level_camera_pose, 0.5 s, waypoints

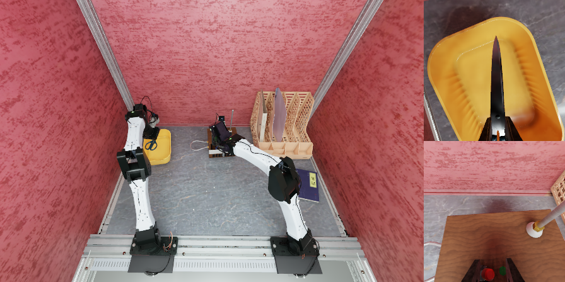R 55 714 625, -3 60 80, 100 -1 4, 27. L -329 770 650, 7 95 30, 98 -1 -19, 15. Camera 891, 1 77 63, 100 -1 0
R514679406497560580600499504027 L418692413507595530598499481015

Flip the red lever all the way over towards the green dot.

R513679406495561579600500506026 L418692413507595529598499481000
